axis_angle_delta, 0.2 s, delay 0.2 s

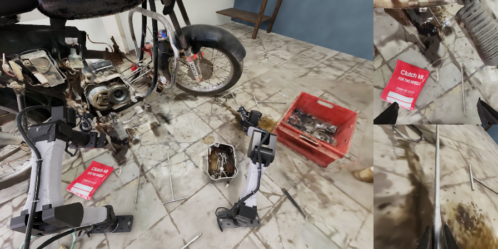R 616 -502 84, 87 -18 -45, 9 -86 50, 14. L 278 351 306, 45 -2 -89, -1 -100 2, 92. Camera -117 -55 872, 65 -2 -76, -3 -100 0

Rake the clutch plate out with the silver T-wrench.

right position: 0.1 -0.4 -0.7; rotation: 0.23 0.31 -0.92 1.8; gripper: 0.0
left position: 0.0 0.0 0.0
